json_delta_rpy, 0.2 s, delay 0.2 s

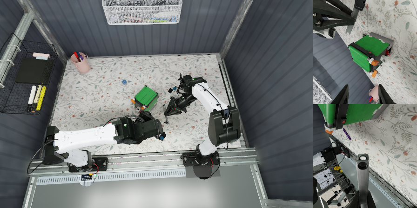R 213 -127 154, -26 72 -64, 2 -66 -75, 10. L 171 -20 222, 72 -20 -67, -49 53 -69, 41. Camera -146 -48 965, 46 -3 -89, -5 -100 0

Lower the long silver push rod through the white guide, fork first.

{"right": {"position": {"x": 0.1, "y": -0.6, "z": 0.0}, "grip": 0.04}, "left": {"position": {"x": -11.5, "y": -15.1, "z": -7.4}, "rotation": {"roll": 2.7, "pitch": -1.7, "yaw": -3.5}, "grip": 0.45}}
